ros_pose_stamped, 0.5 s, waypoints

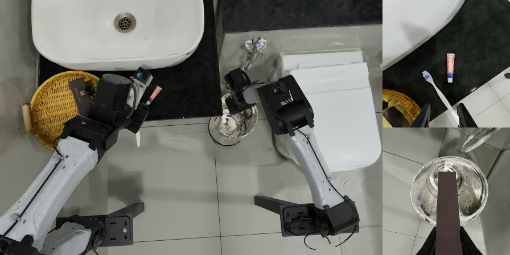R 408 -163 -311, 7 0 -100, 33 -94 3, 27. L 331 171 92, 47 -21 -86, -56 -82 -10, 37. Camera 127 37 837, 18 -1 -98, -5 -100 0
right_pose: {position: {x: 0.4082, y: -0.1629, z: -0.3105}, orientation: {x: 0.985, y: 0.169, z: 0.034, w: 0.007}}
right_gripper: {position: 0.0274}
left_pose: {position: {x: 0.3314, y: 0.1711, z: 0.0917}, orientation: {x: 0.918, y: -0.296, z: 0.263, w: 0.028}}
left_gripper: {position: 0.0370}

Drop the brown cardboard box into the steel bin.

right_pose: {position: {x: 0.3910, y: -0.1698, z: -0.3348}, orientation: {x: 0.985, y: 0.174, z: -0.009, w: 0.002}}
right_gripper: {position: 0.0258}
left_pose: {position: {x: 0.3343, y: 0.1690, z: 0.0925}, orientation: {x: 0.915, y: -0.301, z: 0.268, w: 0.030}}
left_gripper: {position: 0.0360}
